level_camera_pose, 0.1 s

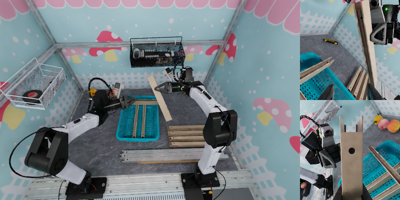R 44 495 518, -97 21 9, 21 68 70, 19. L -91 536 473, 90 8 43, 38 -63 -68, 44. Camera 795, 0 76 66, 100 -1 0
R511624380403521509521568570019 L477634368590508543538437432044

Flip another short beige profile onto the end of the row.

R519635372408538495521562576000 L474640369590528535544451425044
